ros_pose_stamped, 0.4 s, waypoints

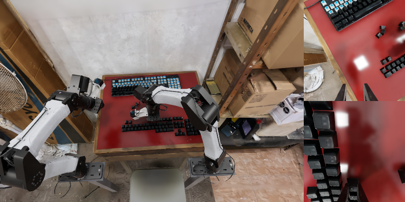R 257 -40 18, 0 -1 -100, 100 3 0, 14. L 281 219 153, 43 -23 -87, -46 -89 1, 26. Camera -164 -28 853, 54 -1 -84, -4 -100 -1
right_pose: {position: {x: 0.2574, y: -0.0401, z: 0.0179}, orientation: {x: 0.695, y: 0.719, z: -0.002, w: 0.005}}
right_gripper: {position: 0.0142}
left_pose: {position: {x: 0.2805, y: 0.2194, z: 0.1531}, orientation: {x: 0.940, y: -0.228, z: 0.245, w: 0.063}}
left_gripper: {position: 0.0264}

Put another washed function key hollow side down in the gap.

right_pose: {position: {x: 0.2580, y: -0.0395, z: 0.0179}, orientation: {x: 0.696, y: 0.718, z: 0.000, w: 0.005}}
right_gripper: {position: 0.0267}
left_gripper: {position: 0.0259}
